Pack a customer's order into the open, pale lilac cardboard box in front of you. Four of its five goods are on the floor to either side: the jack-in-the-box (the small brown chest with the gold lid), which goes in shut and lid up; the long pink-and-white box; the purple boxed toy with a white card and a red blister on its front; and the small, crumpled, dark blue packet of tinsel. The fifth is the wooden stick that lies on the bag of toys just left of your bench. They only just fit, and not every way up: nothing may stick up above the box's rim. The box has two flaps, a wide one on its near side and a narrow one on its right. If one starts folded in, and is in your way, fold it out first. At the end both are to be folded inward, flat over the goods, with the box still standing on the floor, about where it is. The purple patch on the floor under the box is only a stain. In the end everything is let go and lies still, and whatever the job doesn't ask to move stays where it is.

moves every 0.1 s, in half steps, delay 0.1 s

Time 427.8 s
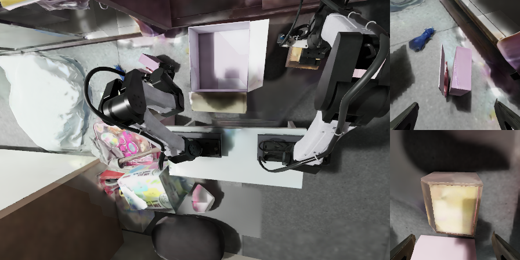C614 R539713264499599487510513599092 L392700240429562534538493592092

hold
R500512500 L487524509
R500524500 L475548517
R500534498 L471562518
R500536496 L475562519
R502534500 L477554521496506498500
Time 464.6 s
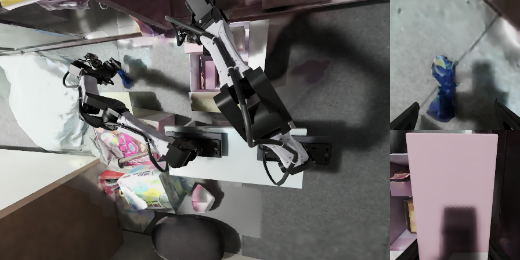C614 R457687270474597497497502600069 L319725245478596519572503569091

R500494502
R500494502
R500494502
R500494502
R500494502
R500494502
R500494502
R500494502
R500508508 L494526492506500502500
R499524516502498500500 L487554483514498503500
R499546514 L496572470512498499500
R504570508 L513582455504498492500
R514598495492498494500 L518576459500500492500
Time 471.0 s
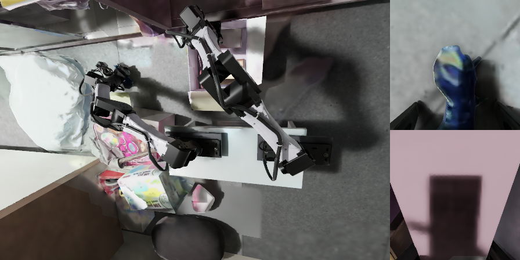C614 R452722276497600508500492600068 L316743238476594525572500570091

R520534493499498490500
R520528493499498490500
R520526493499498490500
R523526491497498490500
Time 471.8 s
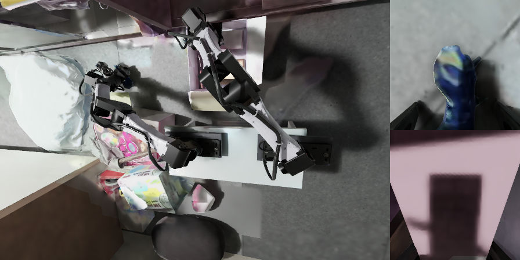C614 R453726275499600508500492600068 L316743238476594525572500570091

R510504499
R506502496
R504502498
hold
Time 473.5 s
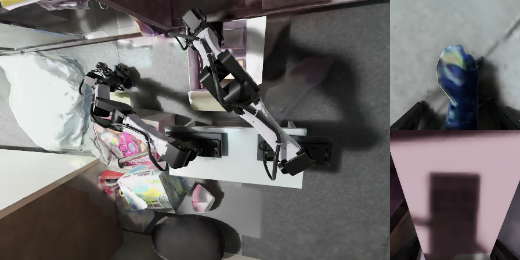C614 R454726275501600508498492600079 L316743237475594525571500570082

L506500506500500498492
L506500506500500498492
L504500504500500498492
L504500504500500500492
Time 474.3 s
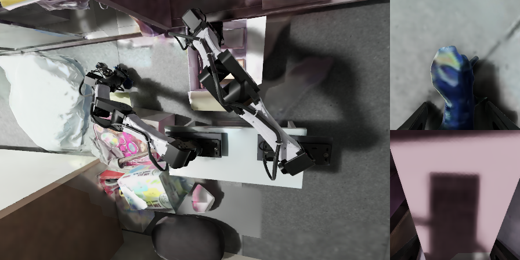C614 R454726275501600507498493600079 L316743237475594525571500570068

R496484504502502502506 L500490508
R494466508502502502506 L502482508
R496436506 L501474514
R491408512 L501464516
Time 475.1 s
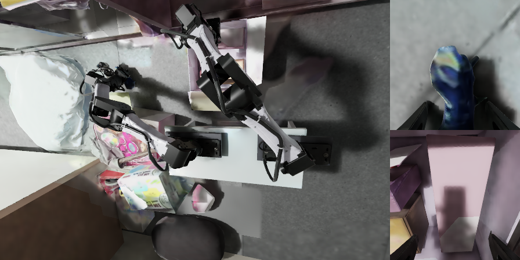C614 R454714274503600505498495600085 L319743237479595523571498570069

R567434478502510536492 L455350551507500514500
R590456465501512550492 L441320545509500521500
R617468449498512560492 L434290540511500523500
R626472437496510568492 L436274538511500525500
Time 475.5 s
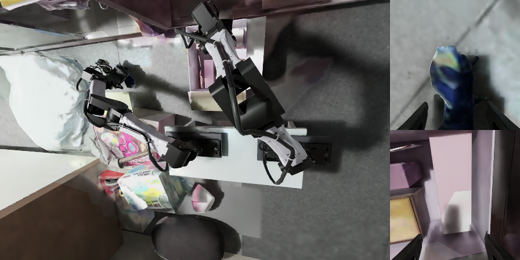C614 R465703273483598513507488599073 L324735239486597521571495570069

R626474427496506574492 L456290535509498525500
R621474421497504578492 L482316533509498523500
R613472421499502580492 L524356531507492518500
R603468422501498580492 L550386531505488518500
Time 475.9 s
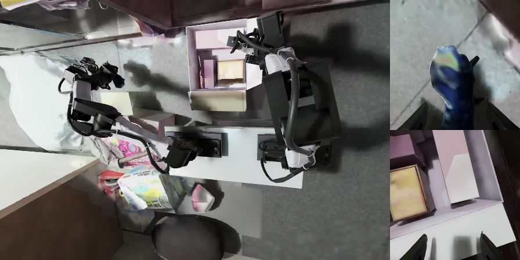C614 R491703265453586518524492597061 L324715241484596522570496571069

R578468434508496577492 L582404531505482518500
R555474443514494573492 L600410532505478518500
R529496446511492557492 L610412531505474518500
R517506451512490541492 L608414530505472520500
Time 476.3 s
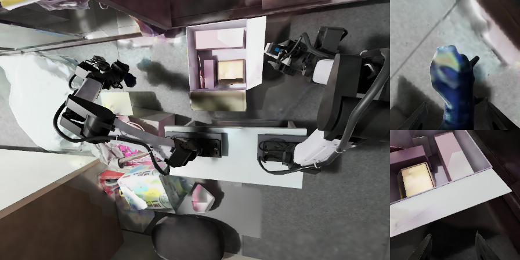C614 R509702258429566523532501595050 L346711243483597520566496575069

R502522466510490527492 L606418532507470520500
R495536484511492517492 L606424532507468520500
R492536494509494511492 L606428536507466520500
R494526498510496509492 L606430540509464521500
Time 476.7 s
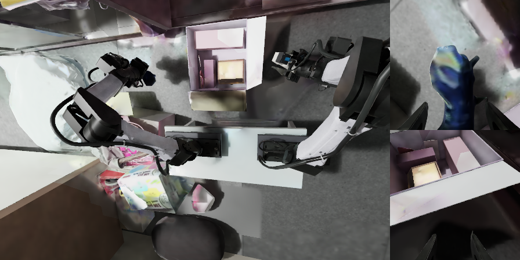C614 R511709253421557522529504596038 L373709244481597515559499581068

R496508500508498506492 L605432548511464521500
R496496500508498506492 L605434552513462521500
R496490498506498506492 L605438560515462521500
R496488498506500506492 L609440561517460521500
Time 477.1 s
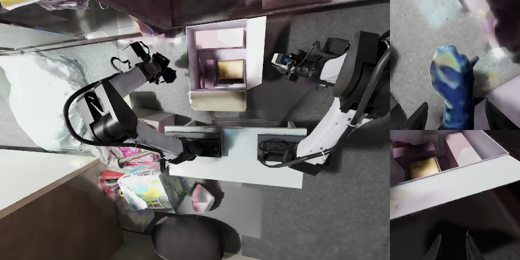C614 R511713253420556521528503596028 L395707247478597509551503586068

R496490496504500506492 L610442565517460519500
R496490494504500506492 L614442569519460519500
R496492492502500506492 L613442585523458519500
R497494490500500504494 L614442603529458518500
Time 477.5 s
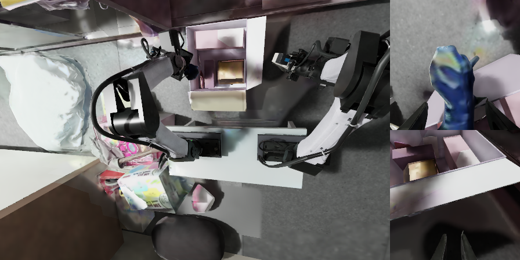C614 R511712254420555523528501596014 L422705251473596500540511591068

R497496490500500502495 L616452605529460516500
R498498494500500502495 L621464591523460513500
R500498498500500500495 L611468583523464511500
L603466584525466510500
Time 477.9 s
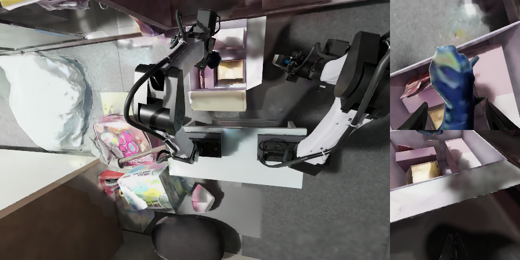C614 R510712253419553523528502596001 L444703261468595498527512596068

L582464575526472508500
L566466570524476505500
L543466557522484505500
L529468550520488505500
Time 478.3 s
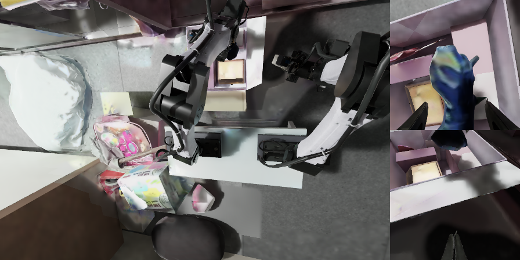C614 R510712253419553523528502596000 L458703267466594496516510598068

L516468541518494505500
L510468541518496505500
L506468538516500505500
L504466538516500505500
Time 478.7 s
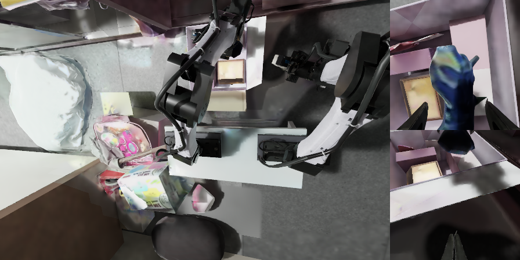C614 R510712253419553523528502596000 L461703268466594496511508599068

L504466538516502505500
L504466536516502505500
L504470532514502503500
L503474524512502501500
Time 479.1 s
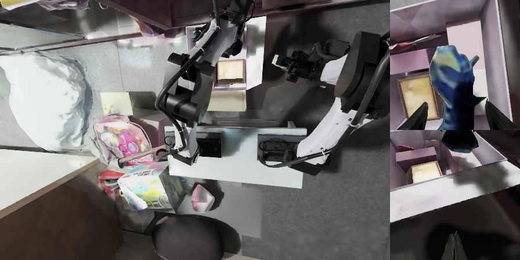C614 R510712253419553523528502596000 L461702270464593498511506599068

L503476520510500501500
L503478516508500498500
L505480514506500498500
L505486512
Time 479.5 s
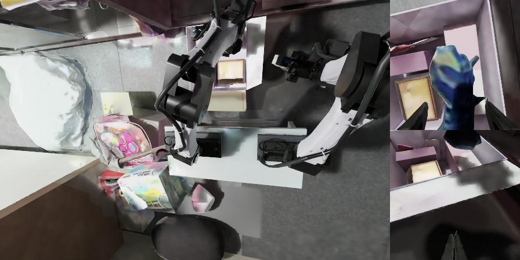C614 R511712253419554523528502596000 L460700271463593500511504599068

L504494506
hold
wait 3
L490514497500502500500
L482526499500504500500
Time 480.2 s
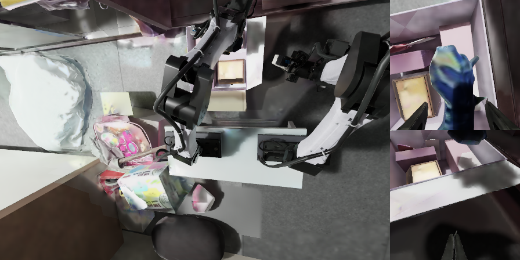C614 R511712253419554523528501596000 L461699273463593503511502599068

L478550493
L477572481490504501500
L481586479488504503500
L482596473482502505500
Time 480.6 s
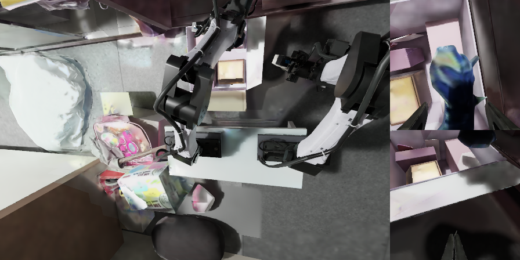C614 R511712253419554523528501596000 L462701277466593510513494599068

L483590475482500505500
L489570487488500503500
L490556493492500502500
L490554491492500502500
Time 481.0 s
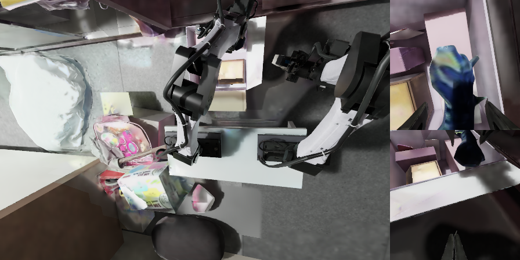C614 R511712253419554523528501596000 L462709275464593506514499599068

L489556485492500502500
L489556483490500503500
L489556481490500503500
L489556483490500501500
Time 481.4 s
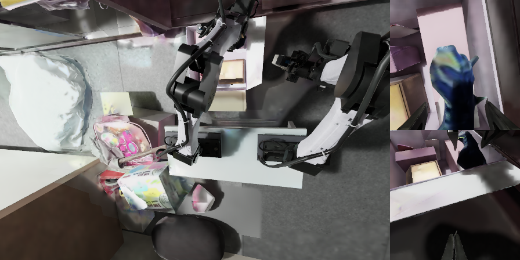C614 R511712253419554523528501596000 L462713277465593507514498599068

L487552483490500501500
L487546481492500502500
L489542481492500502500
L489540481490500501500
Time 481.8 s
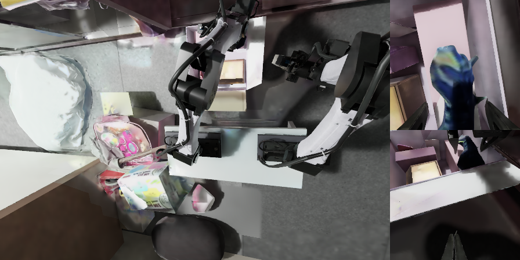C614 R511712253419554523528501596000 L462715277464593507514498599068

L487540479490500501500
L487540479490500501500
L491534479492500502500
L495520488
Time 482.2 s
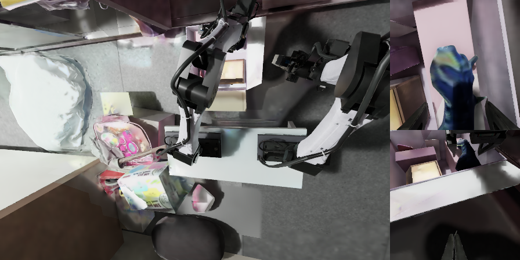C614 R511712253419554523528501596000 L462718276463593505514501599068

L496508496
hold
hold
L498500500498500500514
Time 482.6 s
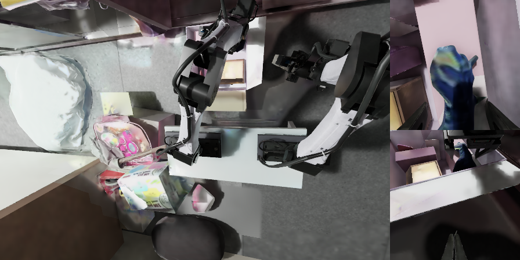C614 R511712253419554523528501596000 L462719275463593503514502599068

L498500500498498500511
L498500500500498500505
hold
L498502496
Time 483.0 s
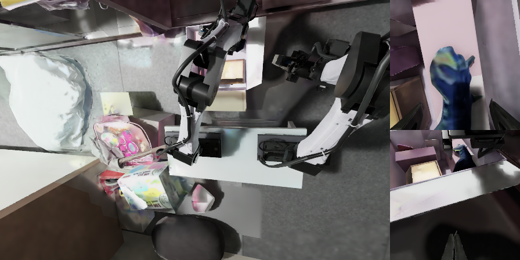C614 R511712253419554523528501596000 L462719275464593504514502599079

L498502496
L498484500498500500506
L500466506500500500506
L502434508
L503404516
L501380518510500497500
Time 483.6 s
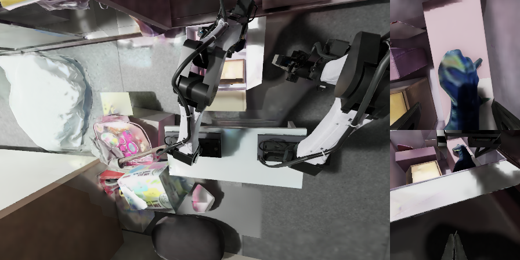C614 R511712253419554523528501596000 L460718272462593499514507599085

L493370516512500497500
L465388482508496494500
L441410452504492492500
L412428425505488490495
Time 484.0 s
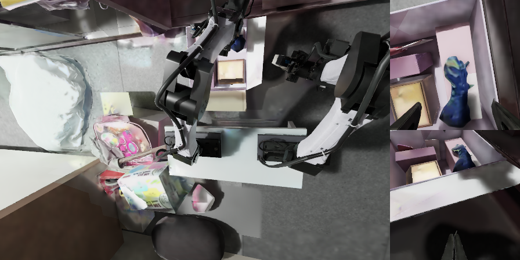C614 R511712253419554523528501596000 L457702272464593501512504599085

L401434416507488488495
L395434408505488488494
L395436406505490486500
L399440406507492486495
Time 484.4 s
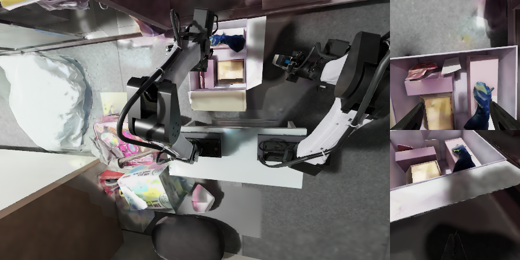C614 R511712253419554523528501596000 L439693256469595497500503600078

L399444404505494486500
L406444402505496488495
L408446398505496488500
L416446393507498488495
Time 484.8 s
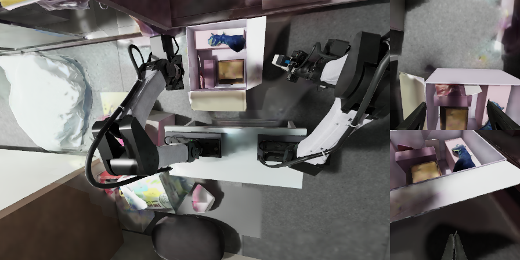C614 R511712253419554523528501596000 L420685239476597496489502599072

L423448385505498488500
L433448378505498486495
L439450376505500486500
L449450373505500486494
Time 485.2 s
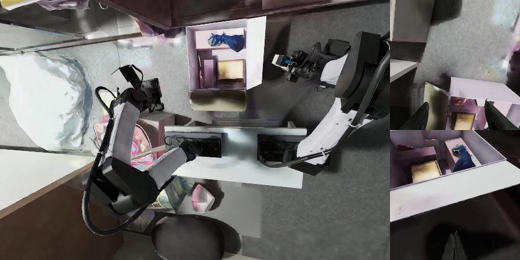C614 R511712253419554523528501596000 L405676218482598496476500597066

L456452371505502486500
L466454370507502488495
L467452372509504490500
L467446376508504492495
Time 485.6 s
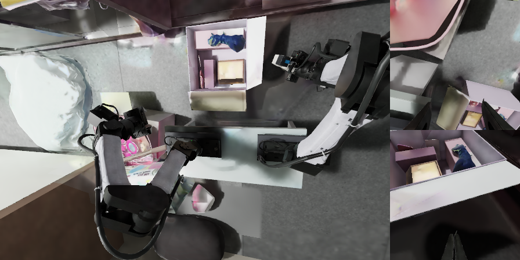C614 R511712253419554523528501596000 L397669193493600494464503593059

L459440379508506496500
L456442391508508500495
L458448401508508500500
L469462422506510498500
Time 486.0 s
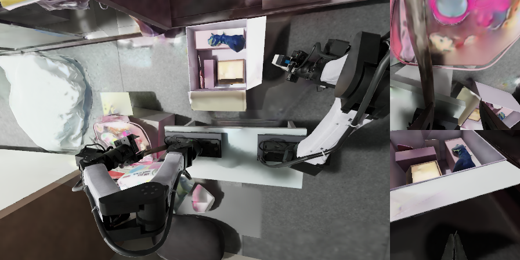C614 R511712253419554523528501596000 L392662173499600496456503590053

L474470438504510500500
L480476463504510502500
L485480475504508502500
L490486491502508502500
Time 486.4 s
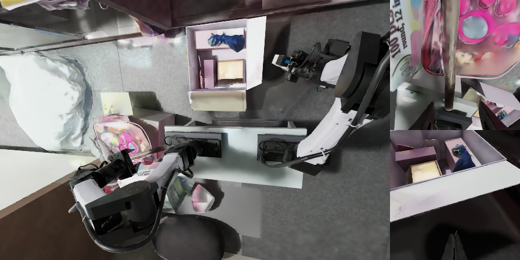C614 R511712253419554523528501596000 L388658160502600498456503590052

L492488500502506504500
L494490504502504504500
L494490504502504504500
L494490504
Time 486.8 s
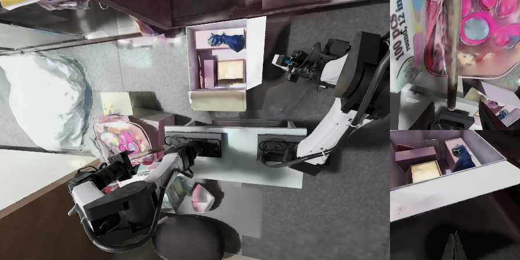C614 R511712253419554523528501596000 L388657159503600499458503591052

L494490504
L494490504
L496492502
L496494502
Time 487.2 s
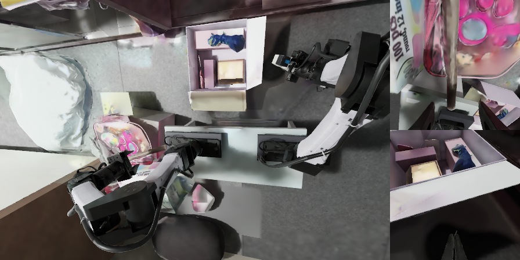C614 R511712253419554523528501596000 L388657159503600499459502591052

L498494502
L498496500
L498496500
hold
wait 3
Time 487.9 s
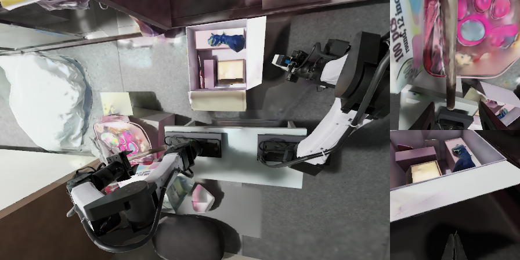C614 R511712253419554523528501596000 L387656159502600500459501591052

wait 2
L495526490500506500500
L489550479500512500500
L497550482500510498500
L519566491503508488500
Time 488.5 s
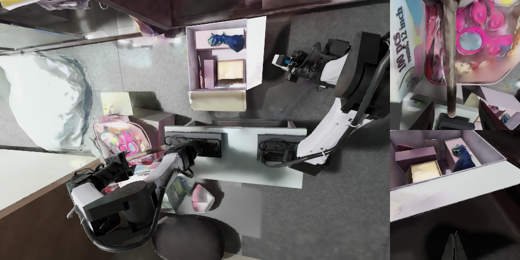C614 R511712253419554523528501596000 L384657157496600498461500592052

L522570497503504488500
L522560499503502488500
L528558502503500486500
L524556501503500488500
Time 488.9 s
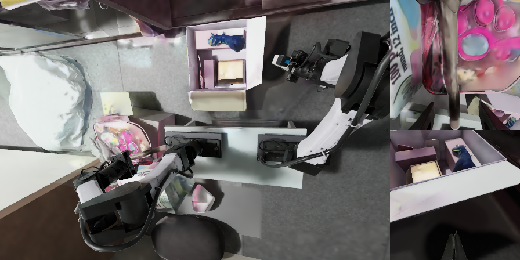C614 R511712253419554523528501596000 L383664156497600498464500593052

L524558501503500488500
L528550502503500488500
L526544502503498488500
L526542502503498488500
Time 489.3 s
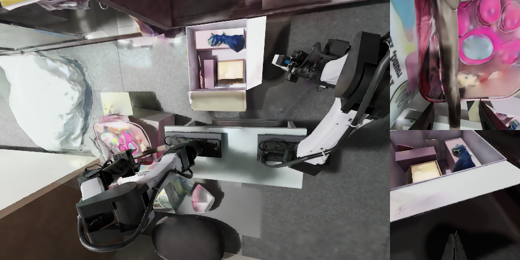C614 R511712253419554523528501596000 L383668156497600498464500593052

L526546504503498488500
L528546504503498488500
L528546504503498488500
L528542504503498488500
